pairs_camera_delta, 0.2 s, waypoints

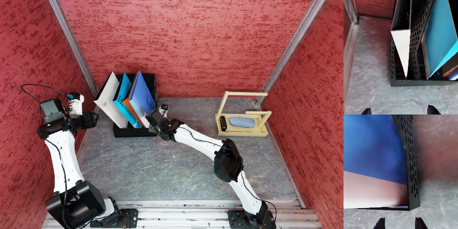R -82 56 915, -27 -8 96, 94 21 28, 30. L -363 13 754, 11 -18 98, 98 -11 -14, 55. Camera 895, 2 -63 -78

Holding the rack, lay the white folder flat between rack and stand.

R: position x=+2 y=+3 z=+6 rotation rx=-0.1 ry=+0.8 rz=-0.2 grip=-1 | L: position x=+3 y=-33 z=-8 rotation rx=+4.8 ry=+5.0 rz=+3.7 grip=+1
